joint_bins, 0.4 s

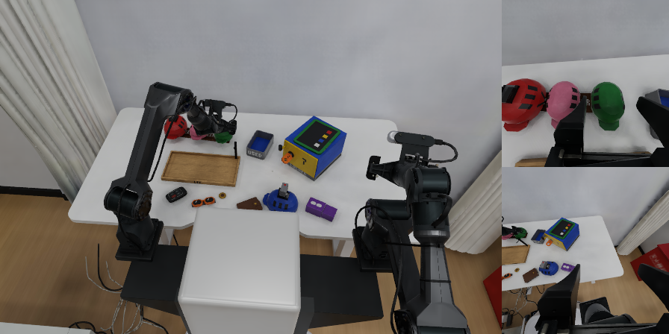R joints -2 2 -26 -7 70 9, 96 -332 353, 74 -11 -66, -16 -99 -1, 100. L joints -17 143 -77 -26 -22 16, 537 154 88, 76 -10 -65, -13 -99 1, 89. Camera -478 -11 983, 67 3 -74, 5 -100 0

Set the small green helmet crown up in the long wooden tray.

128 128 128 128 128 128 255 129 145 113 135 126 123 224
